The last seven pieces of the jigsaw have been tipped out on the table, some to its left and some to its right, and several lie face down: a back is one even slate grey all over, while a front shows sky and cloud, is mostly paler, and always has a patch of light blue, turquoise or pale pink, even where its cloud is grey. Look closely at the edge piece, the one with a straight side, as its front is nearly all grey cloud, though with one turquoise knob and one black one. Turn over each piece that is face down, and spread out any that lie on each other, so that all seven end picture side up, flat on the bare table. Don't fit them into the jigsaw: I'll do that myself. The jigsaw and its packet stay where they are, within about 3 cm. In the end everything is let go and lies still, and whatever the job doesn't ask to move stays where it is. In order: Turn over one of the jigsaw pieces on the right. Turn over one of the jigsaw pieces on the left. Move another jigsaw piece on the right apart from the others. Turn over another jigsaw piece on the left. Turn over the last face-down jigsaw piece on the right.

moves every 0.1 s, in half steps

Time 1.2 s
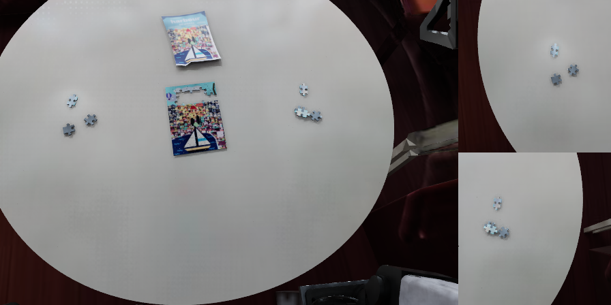C567 R567562315496589546600500508092 L420561302498589546600499505092

R492500530511486502460 L500496532513506501460
R482498562524472503460 L500492562526514501460
R479530591532456507464 L501514595534524500469
R479558608536444509484 L504532617540532498489
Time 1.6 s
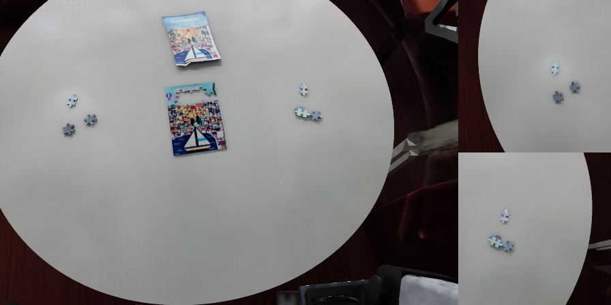C567 R565564320491586550599501516046 L419562307499586551600500502048

R485602606537438511491 L509570623542540497494
R487620602541432513500 L510590625547544496500
R484628578550430511500 L513608608548548495500
R484624560557430511500 L517608596552550497500
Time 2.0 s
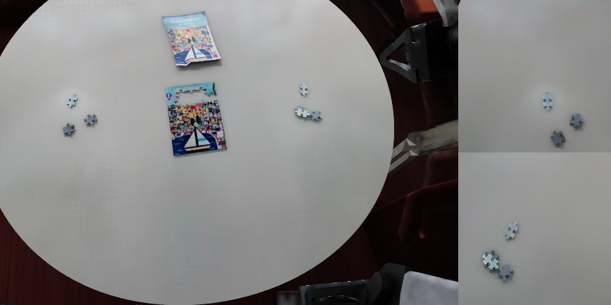C567 R564594330468580550590508544038 L421586321514579559598496483043

R479618525561436510500 L527602569556550500500
R477612502562440512500 L534596547559550500500
R471596474554452513500 L543594512554548501500
R469580460546462514500 L545594488550544499500
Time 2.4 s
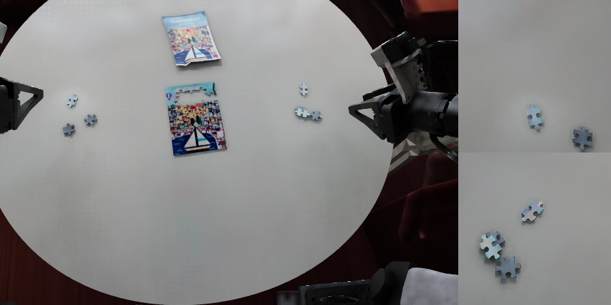C567 R561619323450568553577508563038 L427611321529570566593496464043

R472546468538472512500 L547578469540538498500
R478524479530480511500 L545564460534532496500
R486498498525486507500 L535532473529524496500
R491488504519490506500 L525516480522518497500
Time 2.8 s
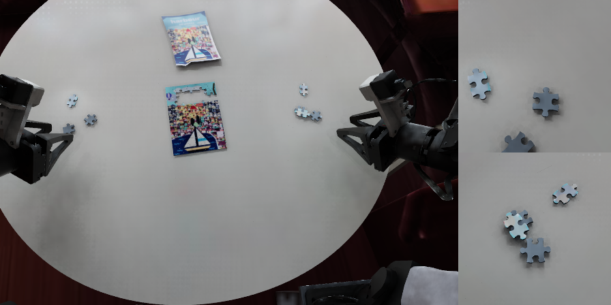C567 R558625319444562555572504569038 L433626312538564567588497453043

R493486505513492505500 L515494497520514498500
R494488502509494506500 L510486503516510498500
R493492500506494505500 L510486503512508496500
R494492499505494507500 L508490501509508496500
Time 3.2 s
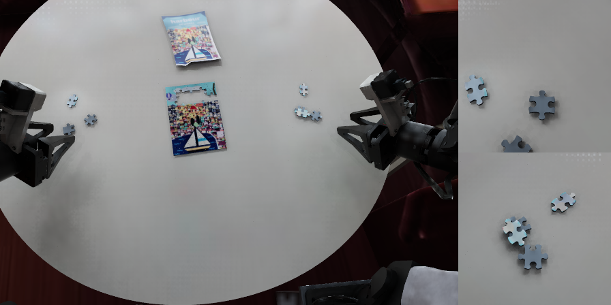C567 R558624319443560556571501570038 L433625313539561569587500451043

R494494499505496507500 L510494497507508495500
R496496498502498506500 L510494497505506497500
R497496500 L508496497504506495500
L505498497
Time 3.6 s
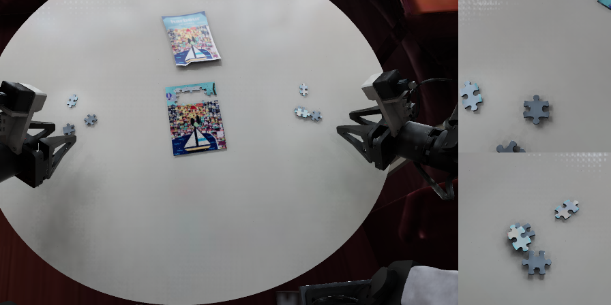C567 R557623319440557557570502572038 L434625312541559570586500449043

hold
hold
hold
hold
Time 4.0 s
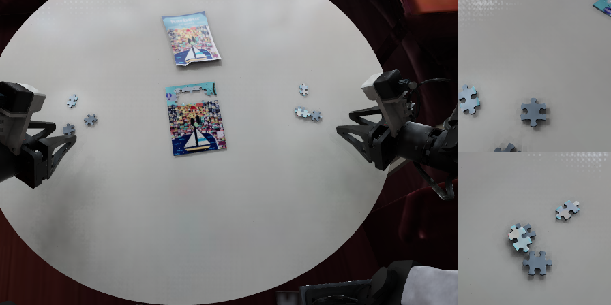C567 R557623319440557557570502572038 L435624312543558570585500448043

hold
R503494522507504500500 L493486525511496505500
R507486544517506500500 L486472549526492509500
R496488560521506502500 L496476564532492507500
R480494565522504507500 L505484570533492506500
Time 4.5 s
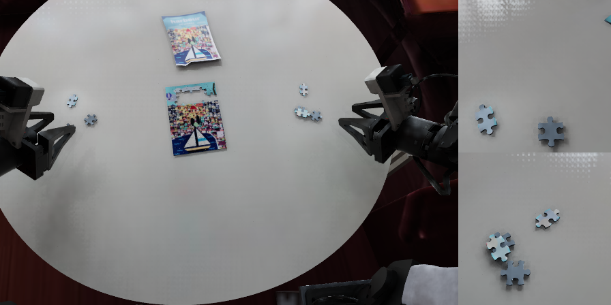C567 R558623324442554561572498570038 L435623317542552575585506448043

R458508552515498511500 L520504559524494503500
R447518540510496515500 L524512551519494499500
R454520525505496514500 L519514538512494499500
R464518515503498510500 L513516525506494498500
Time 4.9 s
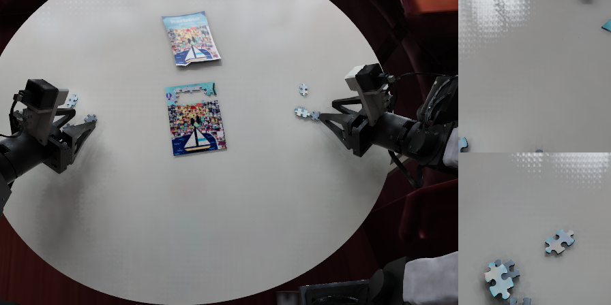C567 R552628329437549560570502571038 L440629322545547576584507446043

R478510511500500507500 L503508518503492500500
R485508506 L498508514500490500500
R488506504501500504500 L495506511498490501500
R488506501 L494508509497490500500
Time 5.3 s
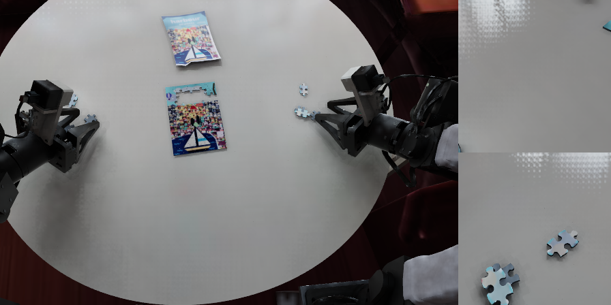C567 R551630329436548560570505571038 L441630323545547576584507446043

R489502498 L493506507498492501500
R489498498 L495504506498492501500
R490498500 L495502506498492501500
R490498500 L494500509498492501500
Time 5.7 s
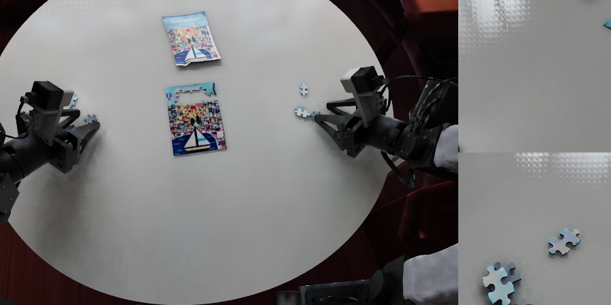C567 R550631329436548560570505571038 L441631323545547576584507446043

R490498500 L494500509498492501500
R490498500 L496500508498494501500
R494498502 L496498505
L496498505
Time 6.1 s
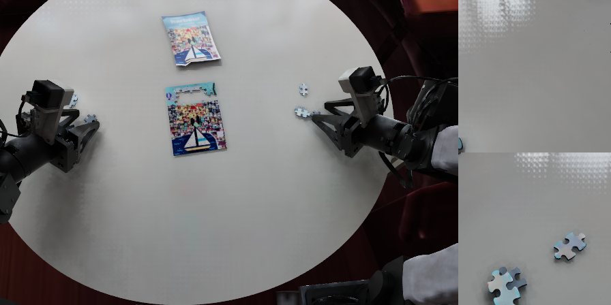C567 R549631329435547560570505571038 L440631323543548577585507448043

L498498504
L501496504
L501496504
L500496503
L500496503
L500496503
L500496503
L500496503
L500496503
L500496503
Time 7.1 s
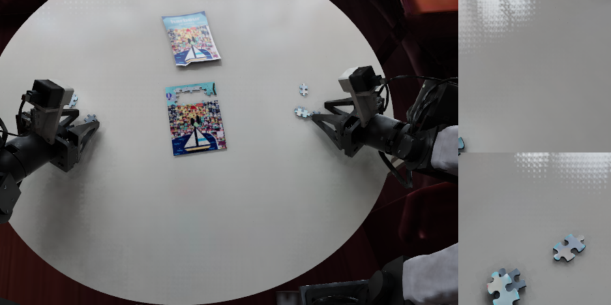C567 R549630329435547560570505571038 L440631323542548577586507449043

L500496503
hold
R498516494493498500495 L501514494496500498495
R497530490488500504495 L503530490490500497495
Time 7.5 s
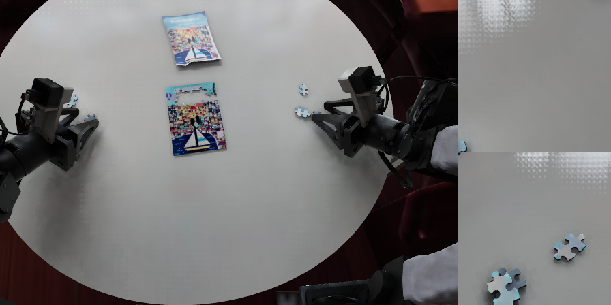C567 R549630329435547560570505571035 L440631324542548577586507449041

R496534488485500503495 L504534488488500496495
R497528490488500504495 L504534488489500498495
R499526488487500502495 L502526489490500497495
R499526488486502500495 L502526489492500499495
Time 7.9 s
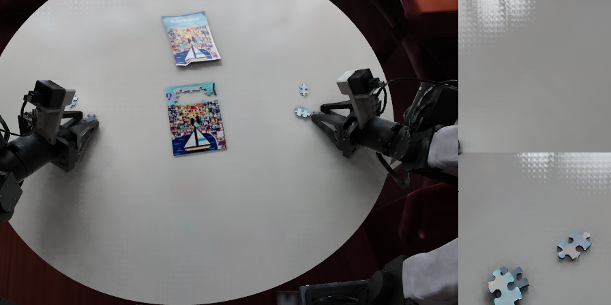C567 R549632329434546559569506572028 L440633323543549576585505448033

R502526489486502500495 L501526487492498499495
R502526489486502500495 L501526487490498500495
R502526489486502500495 L501526487489498498495
R501524487484502499495 L501526487489498498495
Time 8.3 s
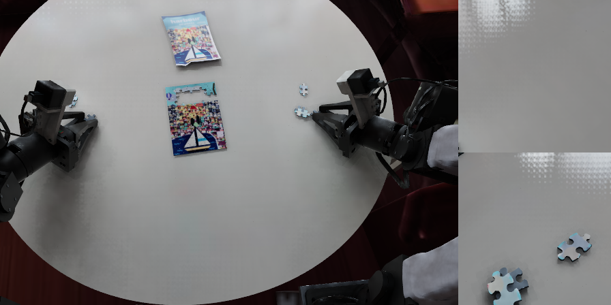C567 R548632330433545559568506573021 L441633323543548576585505448026

R502524486484502499495 L499524488490498500495
R501524484484504499495 L498524487490498500495
R501524484486504500495 L498524487490498500495
R501524484486504500495 L500524486489498498495
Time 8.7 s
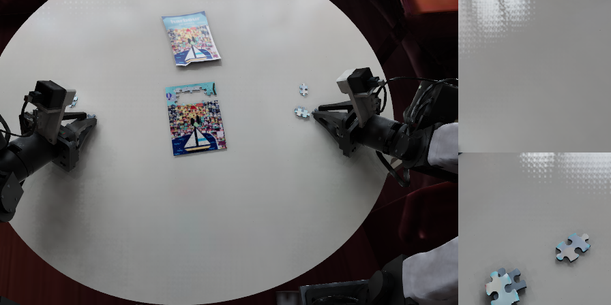C567 R549632330433546559568506573014 L441633324544547577585506448020

R498522484486502500495 L501524484487498499495
R498522484486502500495 L501524484487498499495
R498522484487502499495 L501524484487498499495
R500522483487504499495 L500522486489498498495
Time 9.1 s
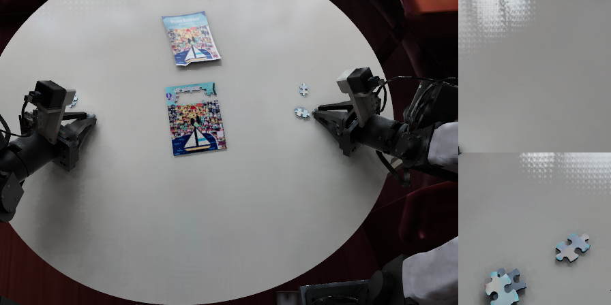C567 R549632330433546558568506573013 L441633324543547577585506448019

R500522483488504501508 L501522484489498498508
R502504489494504499500 L499504491494498499500
R505484497502504496500 L498486497501498502500
R509466506507504493500 L495464506508498504500
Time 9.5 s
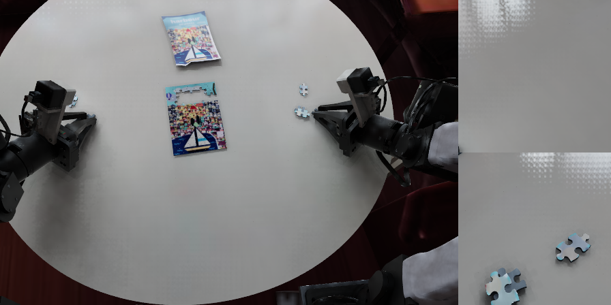C567 R549632330433546558568507573014 L441633324543547577585506448019

R513446515514506488500 L492444516513498505500
R523440525514510482500 L487432524516494508500
R528432536515512480500 L484424533518494512500
R536440543505516472500 L482442540507492517500
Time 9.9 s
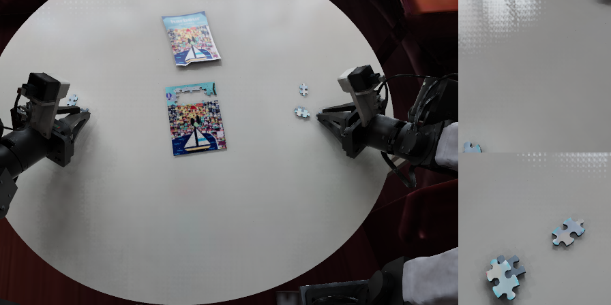C567 R550632328438553558572508569014 L439629325540548578587508451019

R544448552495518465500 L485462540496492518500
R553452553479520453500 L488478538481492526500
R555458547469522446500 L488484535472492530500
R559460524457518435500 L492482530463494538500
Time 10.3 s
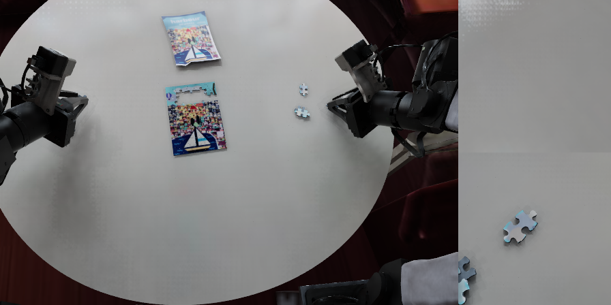C567 R556630334457576549578504562014 L437627332530561573588512453018

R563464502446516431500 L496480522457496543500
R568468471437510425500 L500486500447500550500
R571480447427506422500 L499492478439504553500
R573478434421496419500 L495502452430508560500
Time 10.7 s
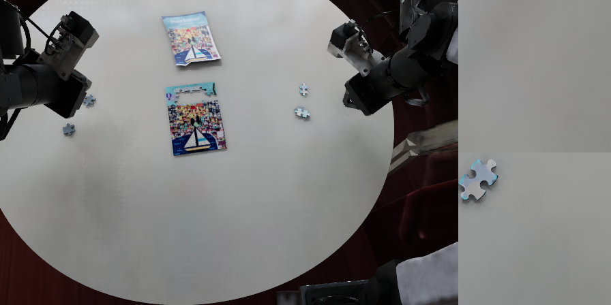C567 R563627332490598519579497561014 L440623337515581557583521449017

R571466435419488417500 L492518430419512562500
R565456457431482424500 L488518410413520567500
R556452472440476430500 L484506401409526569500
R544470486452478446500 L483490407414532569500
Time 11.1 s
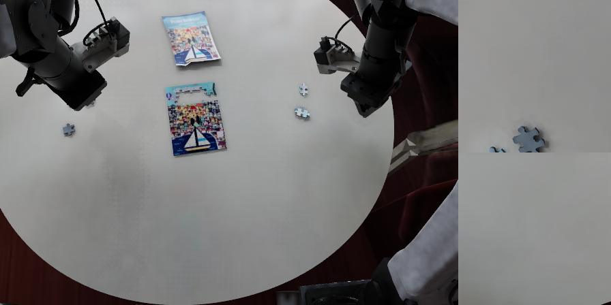C567 R569626326525595481569497572014 L442625332492597522571521433017

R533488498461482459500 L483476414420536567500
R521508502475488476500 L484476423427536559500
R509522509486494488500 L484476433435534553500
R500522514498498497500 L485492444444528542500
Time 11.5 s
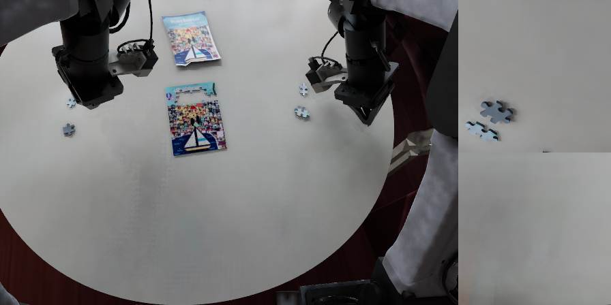C567 R571631323537586464564504576014 L444625326468595496553515416017

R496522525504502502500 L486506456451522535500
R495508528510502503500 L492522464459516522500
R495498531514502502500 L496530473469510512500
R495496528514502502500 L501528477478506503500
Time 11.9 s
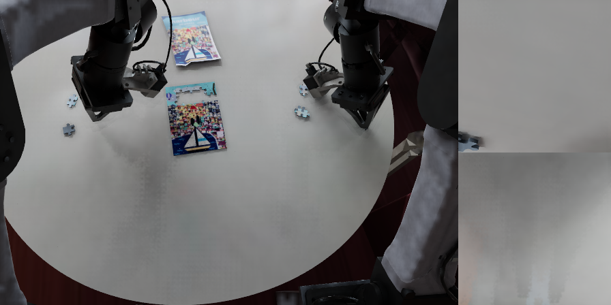C567 R571633323537585462564506576014 L444631323459590484547505412017

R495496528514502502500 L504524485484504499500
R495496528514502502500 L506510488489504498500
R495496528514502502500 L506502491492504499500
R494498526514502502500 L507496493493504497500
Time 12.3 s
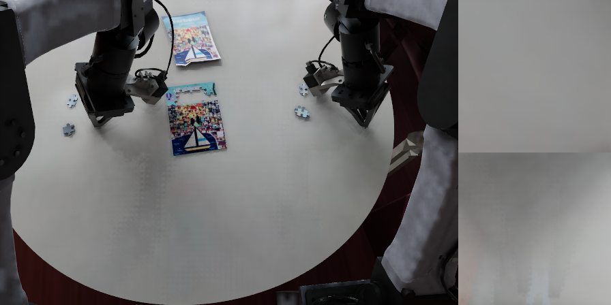C567 R571633324537585463564505576014 L444635322458588480547502412017

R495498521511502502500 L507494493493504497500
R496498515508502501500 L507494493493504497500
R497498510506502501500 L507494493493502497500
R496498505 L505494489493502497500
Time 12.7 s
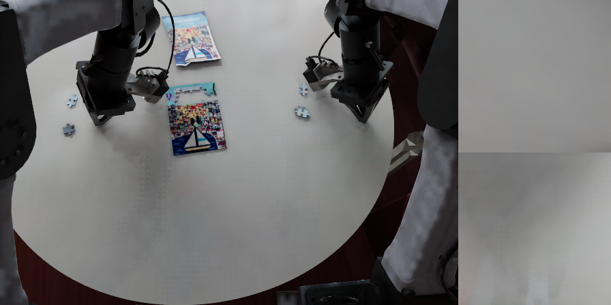C567 R571633326537587466564502576014 L444634323458589481546502411017

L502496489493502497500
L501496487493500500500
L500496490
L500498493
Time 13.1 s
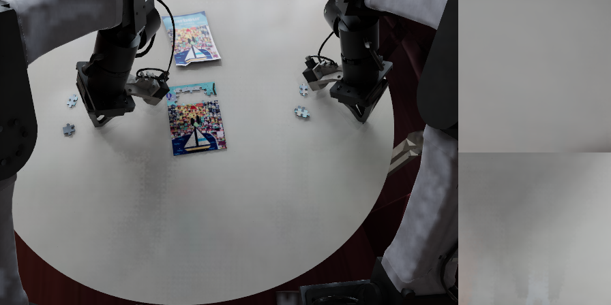C567 R571633327537587467565502576014 L444634322458588479545500411017

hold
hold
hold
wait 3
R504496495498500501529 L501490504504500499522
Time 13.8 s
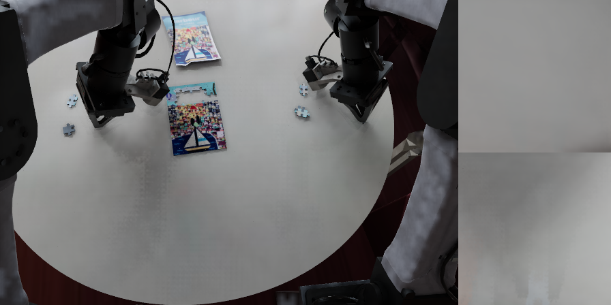C567 R571633327537587467565502576019 L444634321458588478545499411022

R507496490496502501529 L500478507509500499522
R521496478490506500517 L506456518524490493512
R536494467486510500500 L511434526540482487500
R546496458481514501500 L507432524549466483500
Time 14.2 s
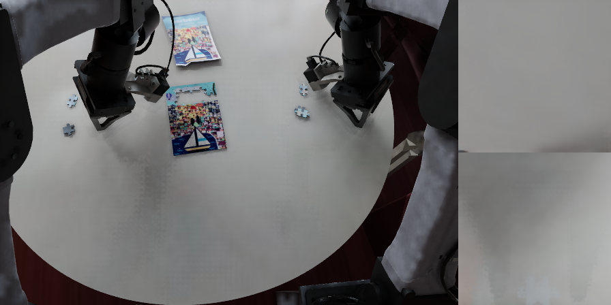C567 R572633326536587465566503575041 L445631322460590481548503412038

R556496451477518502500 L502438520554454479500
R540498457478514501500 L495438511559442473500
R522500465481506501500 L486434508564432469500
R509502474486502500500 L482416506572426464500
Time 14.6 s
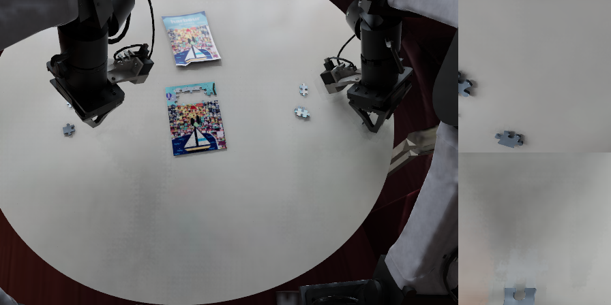C567 R578632323533585460571505570041 L444623319473596492569514429038

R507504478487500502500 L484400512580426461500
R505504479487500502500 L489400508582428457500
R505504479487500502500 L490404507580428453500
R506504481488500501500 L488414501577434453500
